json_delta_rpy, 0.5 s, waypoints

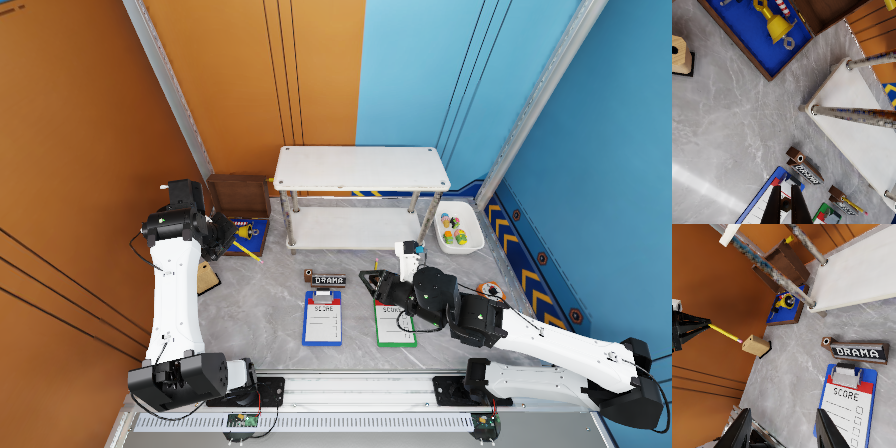R 192 -13 281, 64 68 -35, 27 -63 -73, 43. L 295 341 290, 54 -7 -84, 61 -65 45, 8. Camera -143 75 863, 65 -1 -76, -1 -100 1

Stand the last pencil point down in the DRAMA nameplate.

{"right": {"position": {"x": 30.5, "y": 26.9, "z": 38.9}, "rotation": {"roll": 29.0, "pitch": 0.0, "yaw": -13.9}, "grip": 0.46}, "left": {"position": {"x": -8.3, "y": -131.2, "z": 7.0}, "rotation": {"roll": -34.4, "pitch": 11.1, "yaw": -4.0}, "grip": 0.06}}
